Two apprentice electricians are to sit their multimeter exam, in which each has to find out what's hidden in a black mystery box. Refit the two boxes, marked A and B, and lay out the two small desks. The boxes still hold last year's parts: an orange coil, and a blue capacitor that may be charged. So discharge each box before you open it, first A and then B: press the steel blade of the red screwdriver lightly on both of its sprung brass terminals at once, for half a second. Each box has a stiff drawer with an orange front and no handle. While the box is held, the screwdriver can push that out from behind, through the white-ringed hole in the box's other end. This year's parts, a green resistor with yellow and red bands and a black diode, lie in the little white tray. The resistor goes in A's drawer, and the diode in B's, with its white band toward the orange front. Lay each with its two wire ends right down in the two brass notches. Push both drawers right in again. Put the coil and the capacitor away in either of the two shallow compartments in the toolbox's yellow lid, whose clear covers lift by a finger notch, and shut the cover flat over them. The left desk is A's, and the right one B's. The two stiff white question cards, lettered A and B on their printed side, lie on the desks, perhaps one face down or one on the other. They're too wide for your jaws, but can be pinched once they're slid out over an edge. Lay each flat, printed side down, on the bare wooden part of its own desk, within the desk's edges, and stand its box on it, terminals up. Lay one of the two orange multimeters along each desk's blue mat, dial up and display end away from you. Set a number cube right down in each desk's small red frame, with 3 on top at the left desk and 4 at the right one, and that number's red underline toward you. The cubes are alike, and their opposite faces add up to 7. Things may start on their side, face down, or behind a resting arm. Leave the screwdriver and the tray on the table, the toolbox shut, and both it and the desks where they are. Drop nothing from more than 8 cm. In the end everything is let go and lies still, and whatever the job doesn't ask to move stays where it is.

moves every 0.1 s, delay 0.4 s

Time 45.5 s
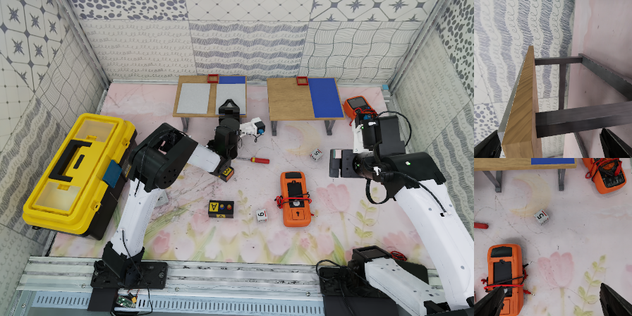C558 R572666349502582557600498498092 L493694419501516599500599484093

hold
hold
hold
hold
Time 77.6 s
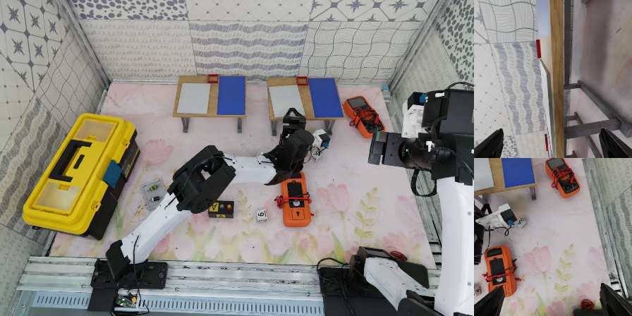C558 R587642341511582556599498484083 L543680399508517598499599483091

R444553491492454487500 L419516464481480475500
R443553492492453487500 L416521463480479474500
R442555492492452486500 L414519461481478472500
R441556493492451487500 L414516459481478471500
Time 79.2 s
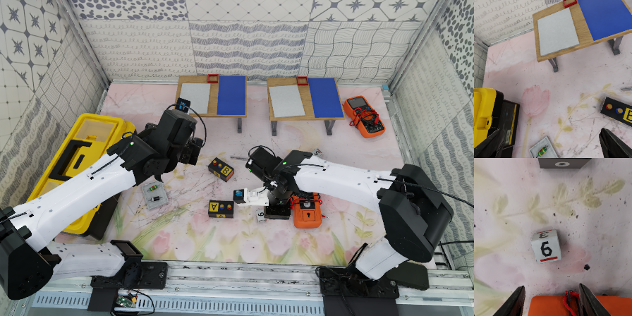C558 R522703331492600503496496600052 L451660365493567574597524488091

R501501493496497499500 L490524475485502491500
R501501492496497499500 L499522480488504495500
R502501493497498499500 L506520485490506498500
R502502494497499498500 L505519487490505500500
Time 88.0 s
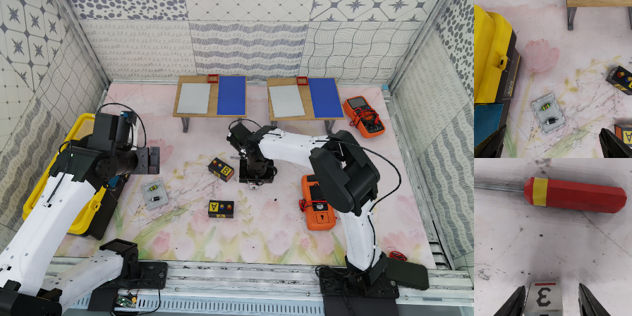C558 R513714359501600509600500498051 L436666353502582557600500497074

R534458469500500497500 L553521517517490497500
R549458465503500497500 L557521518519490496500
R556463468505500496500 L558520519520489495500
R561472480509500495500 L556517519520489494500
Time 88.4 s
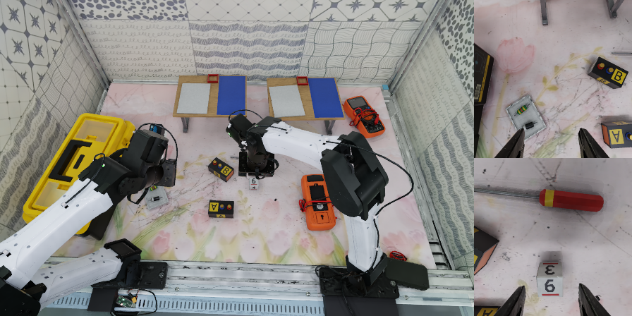C558 R513701360498599512600502498051 L453676351506579561599502488053

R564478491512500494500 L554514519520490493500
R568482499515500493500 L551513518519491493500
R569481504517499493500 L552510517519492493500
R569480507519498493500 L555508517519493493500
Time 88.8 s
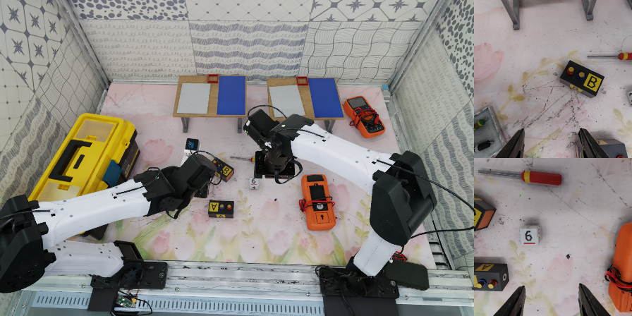C558 R526684348495598518600505498051 L474688352504571570599505489053

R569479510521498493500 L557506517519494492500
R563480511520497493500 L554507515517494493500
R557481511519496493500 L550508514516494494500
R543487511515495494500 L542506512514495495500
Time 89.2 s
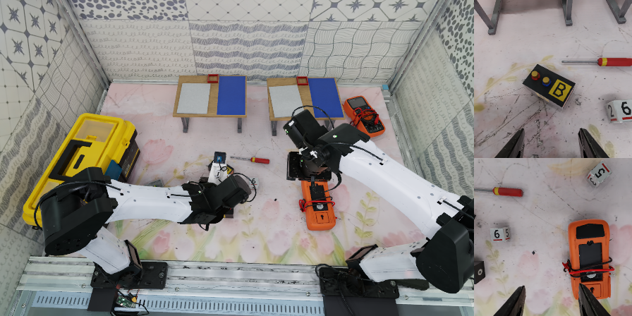C558 R548675346497594535600505495051 L490697353503561579599506491053

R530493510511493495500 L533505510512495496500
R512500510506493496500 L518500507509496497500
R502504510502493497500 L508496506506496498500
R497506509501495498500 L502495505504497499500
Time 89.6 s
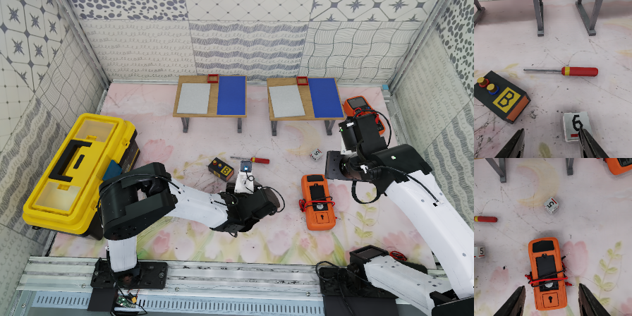C558 R570666346503583555600501492051 L509704355505549587600503493053

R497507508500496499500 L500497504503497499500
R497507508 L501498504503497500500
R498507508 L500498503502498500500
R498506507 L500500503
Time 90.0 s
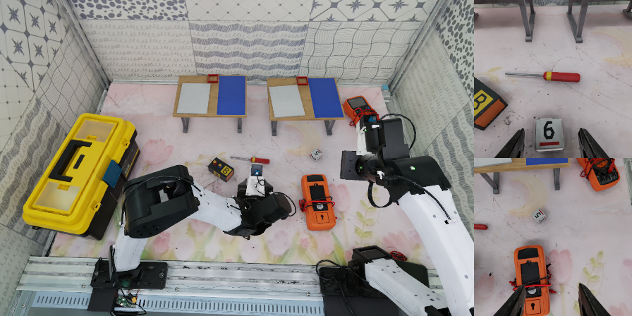C558 R573664346503582558600499496051 L512704356505545589600501494053

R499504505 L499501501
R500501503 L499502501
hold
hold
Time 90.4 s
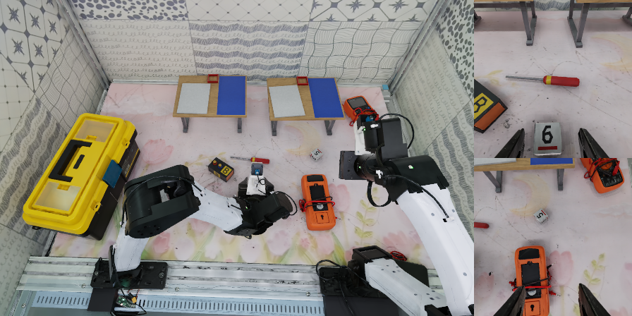C558 R572666348502582558600499498051 L512703356504543590600500496053

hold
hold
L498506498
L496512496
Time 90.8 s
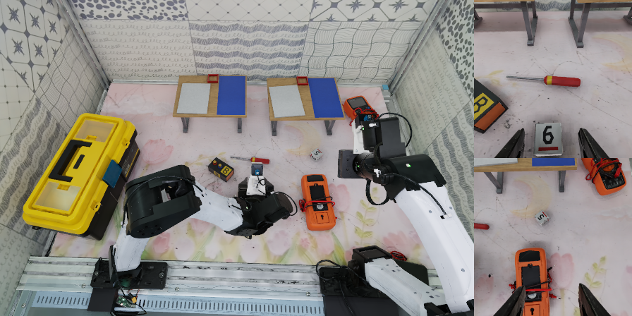C558 R572666349502581558600499499051 L512703356503543590600501496053

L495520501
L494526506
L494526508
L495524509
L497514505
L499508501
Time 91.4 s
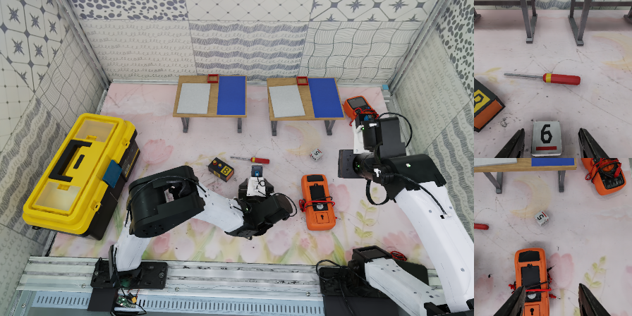C558 R572666349502581558600499499051 L512708357503542590600499497053

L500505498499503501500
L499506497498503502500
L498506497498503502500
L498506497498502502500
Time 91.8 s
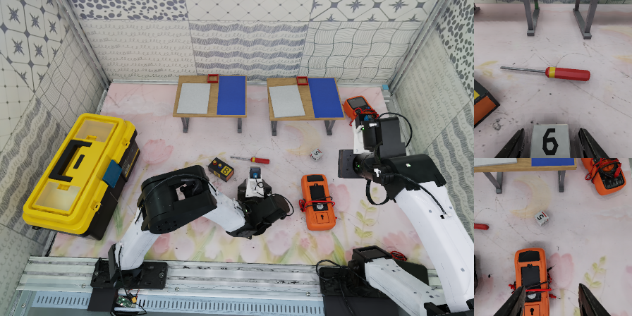C558 R572666349502581558600499499051 L512712359502541591600499498053

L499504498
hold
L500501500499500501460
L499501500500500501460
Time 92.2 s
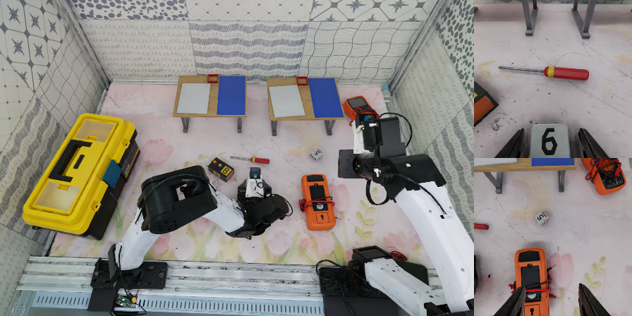C558 R572666349502581558600499499051 L511713359503542591600500496053

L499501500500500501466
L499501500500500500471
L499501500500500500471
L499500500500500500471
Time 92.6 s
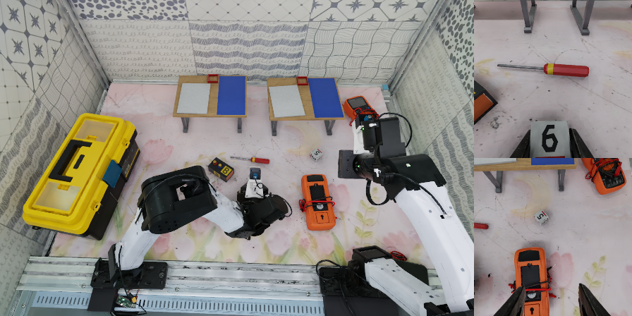C558 R572666348502582558600498499051 L512713359504543590600500496030

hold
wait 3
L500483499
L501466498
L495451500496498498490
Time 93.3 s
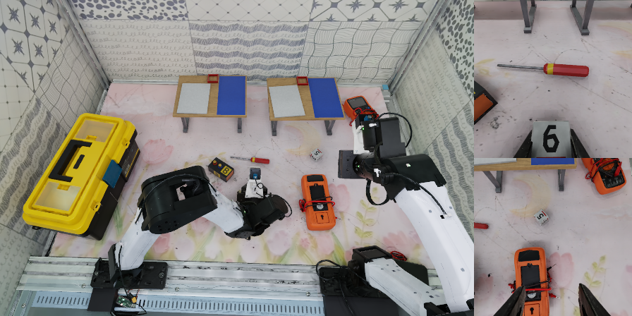C558 R572666348502582558600498499051 L512713359504543590600500495030

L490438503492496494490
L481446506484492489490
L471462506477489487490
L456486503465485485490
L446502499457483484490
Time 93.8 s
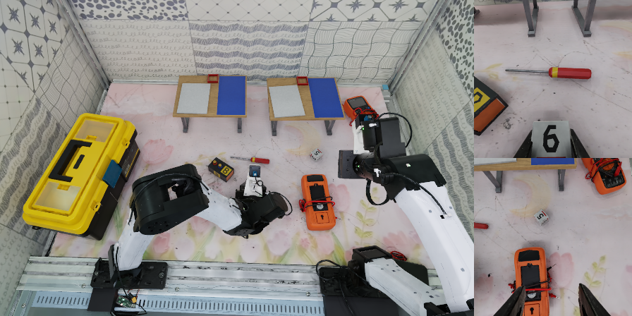C558 R572666348502582558600498499051 L509702359503548588600500497030

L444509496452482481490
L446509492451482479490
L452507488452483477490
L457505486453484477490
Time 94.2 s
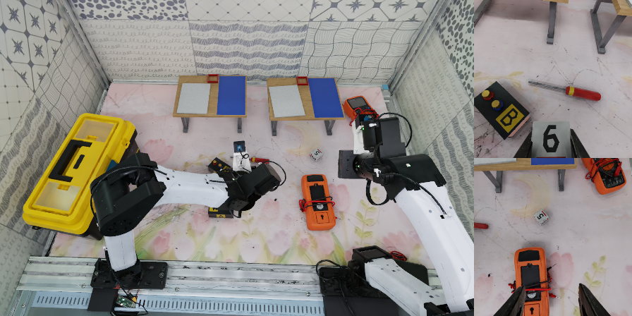C558 R572666348502582558600498499051 L495698365497573569598489516030

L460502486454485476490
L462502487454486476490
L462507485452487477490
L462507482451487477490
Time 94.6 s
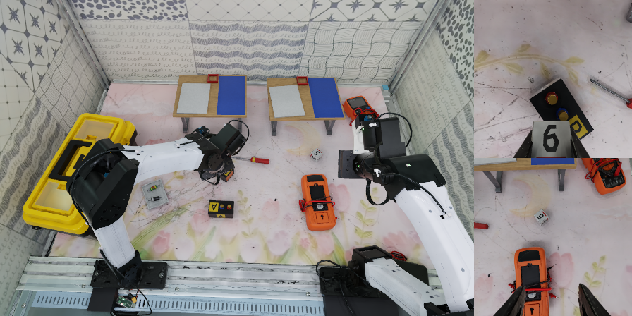C558 R572666348502582558600498499051 L475702368501596528588486545030

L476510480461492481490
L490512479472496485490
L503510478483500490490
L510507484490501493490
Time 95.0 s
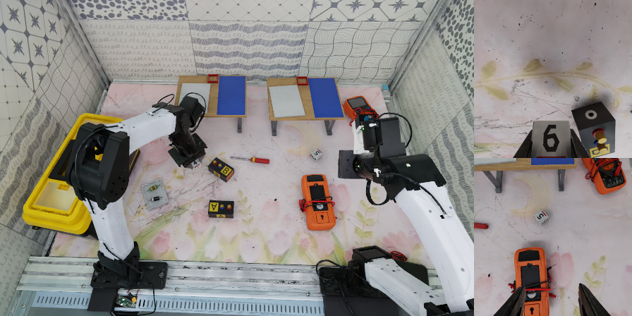C558 R572666348502582558600498499051 L460706372516598492576493565030

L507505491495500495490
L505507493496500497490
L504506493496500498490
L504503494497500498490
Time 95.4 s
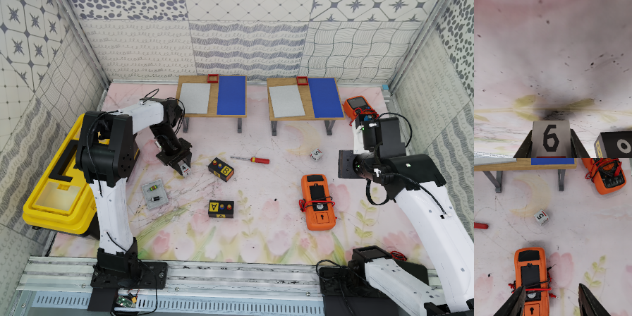C558 R572666348502582558600498499051 L455713369526592472572500569030

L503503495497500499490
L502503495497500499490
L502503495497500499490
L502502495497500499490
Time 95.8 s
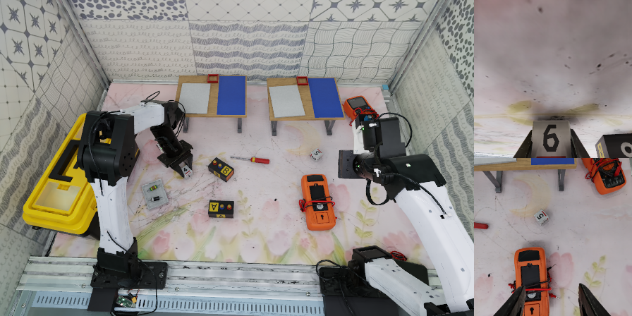C558 R572666348502582558600498499051 L456714368528592471572499569030

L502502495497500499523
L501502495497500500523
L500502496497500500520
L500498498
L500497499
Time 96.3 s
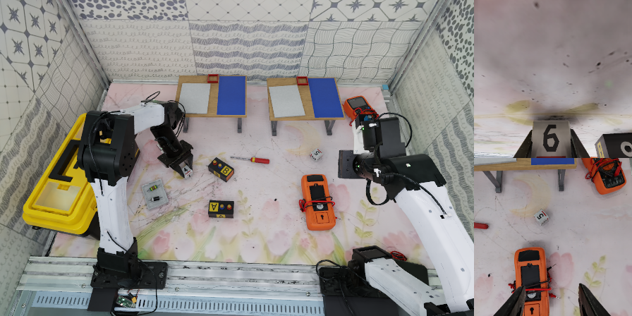C558 R572666348502582558600498499052 L456714368529591471572499569031

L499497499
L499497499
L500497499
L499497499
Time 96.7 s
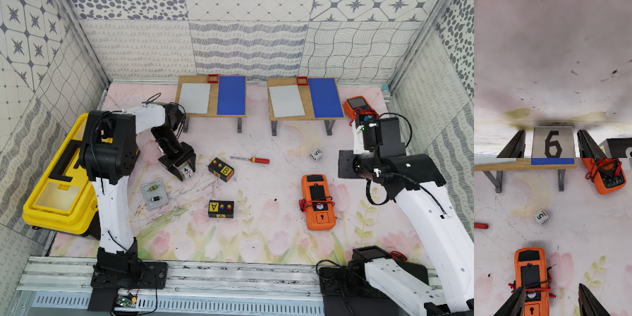C558 R572666348502582558600498499052 L456715367529590469572500569051

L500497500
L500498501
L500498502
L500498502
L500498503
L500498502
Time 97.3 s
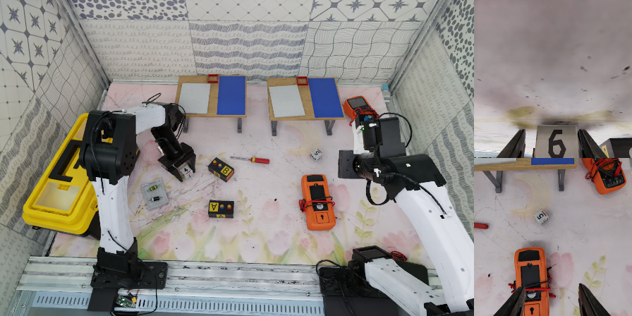C558 R572666348502582558600498499052 L456715366529590468572501569051

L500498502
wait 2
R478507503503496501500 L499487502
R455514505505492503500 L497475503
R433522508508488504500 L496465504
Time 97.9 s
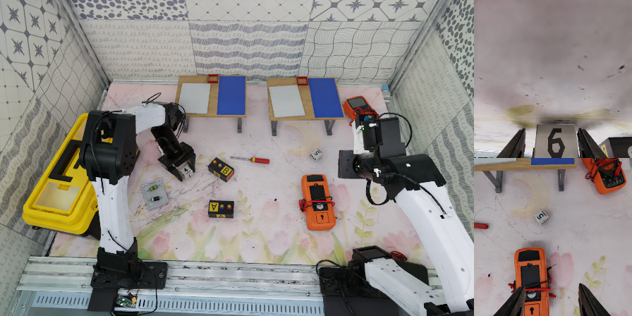C558 R572666348502582558600498499052 L456715366529590468572501569051

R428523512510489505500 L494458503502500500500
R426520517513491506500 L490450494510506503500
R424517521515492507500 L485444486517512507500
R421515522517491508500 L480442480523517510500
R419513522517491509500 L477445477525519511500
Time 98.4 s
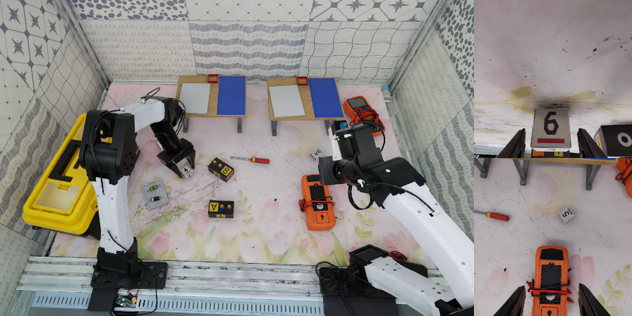C558 R554674348490581558599500516052 L456709368528590468573502569051

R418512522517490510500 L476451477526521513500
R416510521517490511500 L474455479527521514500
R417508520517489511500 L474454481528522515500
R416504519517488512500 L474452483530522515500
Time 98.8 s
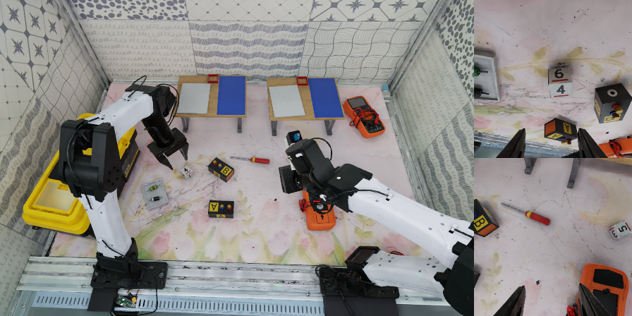C558 R527686352477575562594501534052 L451688363519597488582491556051

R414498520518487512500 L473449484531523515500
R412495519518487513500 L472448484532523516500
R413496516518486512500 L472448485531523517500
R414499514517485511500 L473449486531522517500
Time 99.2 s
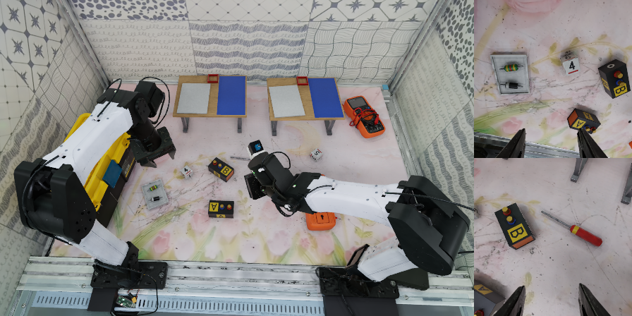C558 R506696355468571563589501545052 L445674357509599511592487537051

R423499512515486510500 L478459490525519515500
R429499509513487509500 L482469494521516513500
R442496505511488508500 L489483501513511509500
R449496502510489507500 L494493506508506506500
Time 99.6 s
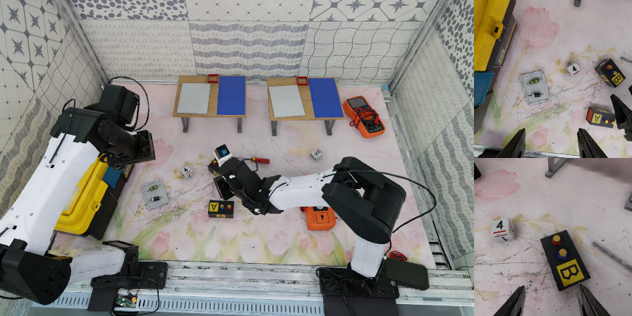C558 R482702361454560565582501557052 L436656349503591541599491513051

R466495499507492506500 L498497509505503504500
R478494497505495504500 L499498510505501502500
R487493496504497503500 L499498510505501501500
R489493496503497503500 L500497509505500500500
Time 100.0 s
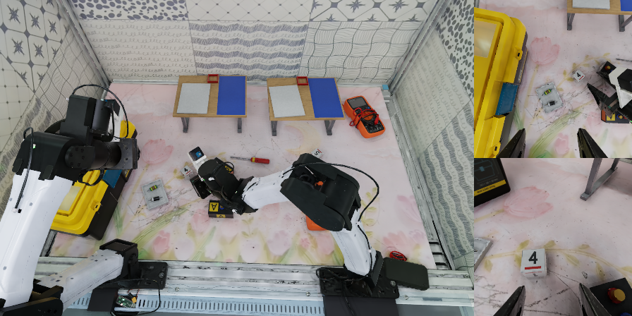C558 R464705365444551565575499566052 L433649345502584554600498498051

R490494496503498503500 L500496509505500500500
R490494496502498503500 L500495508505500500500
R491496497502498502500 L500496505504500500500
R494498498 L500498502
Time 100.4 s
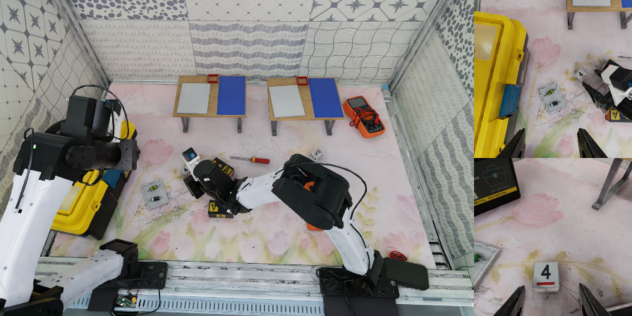C558 R461706365442549565574498568052 L432649346501584553600500497051

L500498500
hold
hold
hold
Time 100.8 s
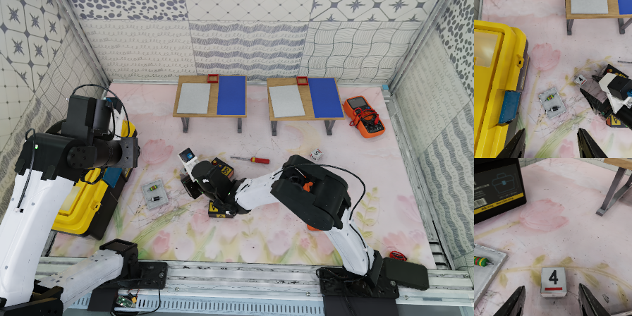C558 R459704364439546565572499569052 L432648348502582557600500497051

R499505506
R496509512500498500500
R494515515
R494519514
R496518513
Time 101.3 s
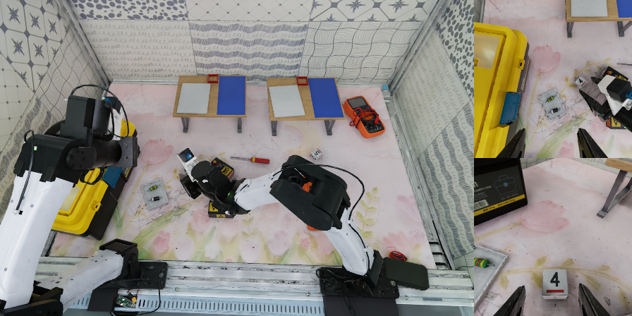C558 R458704365439546565572498569052 L432648348502582558600500497051

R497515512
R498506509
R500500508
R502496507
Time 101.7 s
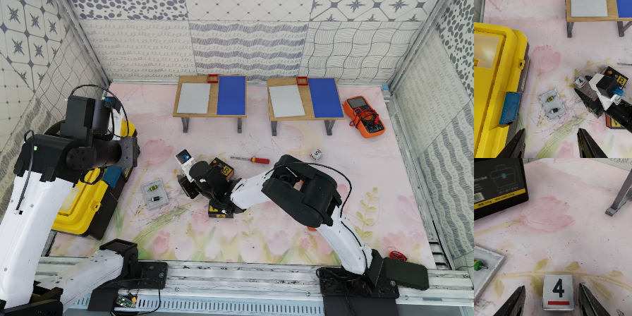C558 R456711367438547563571498571052 L432648348502582558600500497051

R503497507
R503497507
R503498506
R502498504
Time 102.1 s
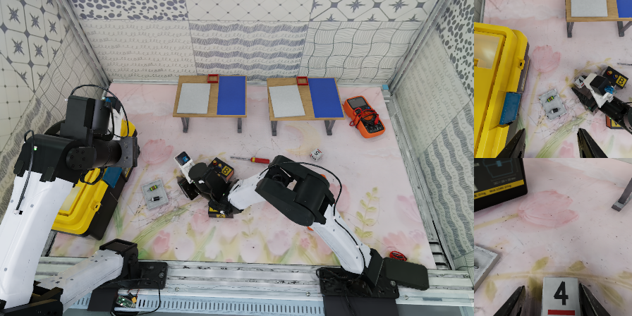C558 R454713367437547563570498571052 L432648348502582558600500497051

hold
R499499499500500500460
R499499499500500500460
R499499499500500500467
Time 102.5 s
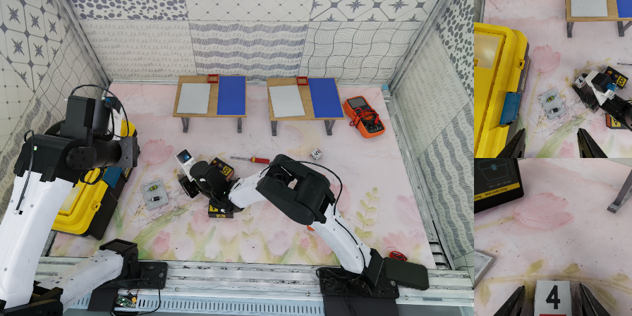C558 R455713369438546563571498570052 L432648348501582558600500497051

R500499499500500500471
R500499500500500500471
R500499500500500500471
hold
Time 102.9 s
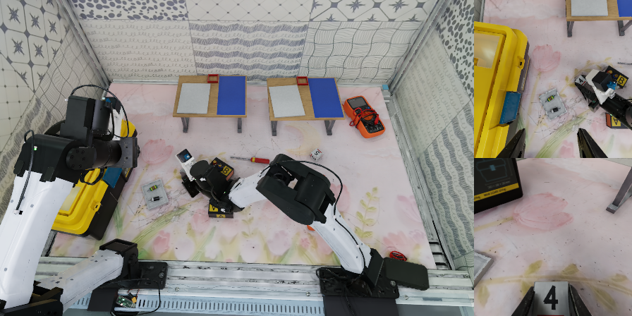C558 R455713369438546563571498571029 L432648348501582557600500497051

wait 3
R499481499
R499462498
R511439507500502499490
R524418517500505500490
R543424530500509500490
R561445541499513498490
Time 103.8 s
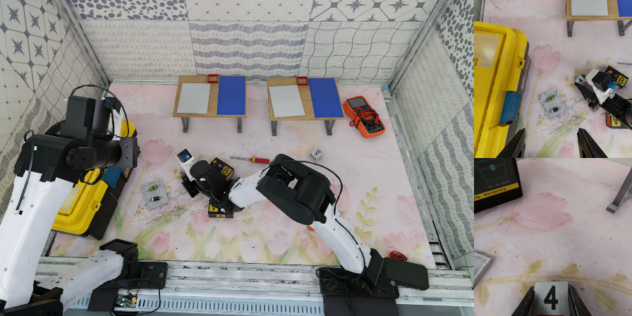C558 R456710369439548563571498571029 L432648348501582557600500497051

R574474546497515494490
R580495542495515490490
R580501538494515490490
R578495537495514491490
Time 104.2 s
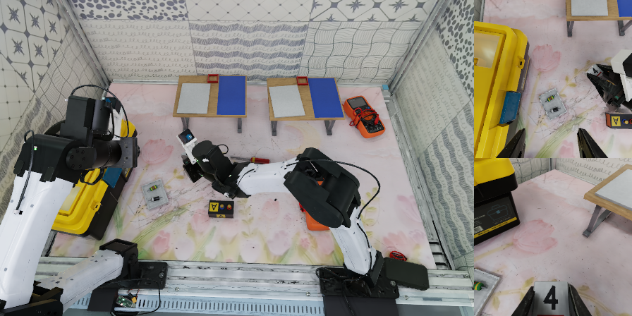C558 R467685380443544570578499563029 L432648348501582557600500497051

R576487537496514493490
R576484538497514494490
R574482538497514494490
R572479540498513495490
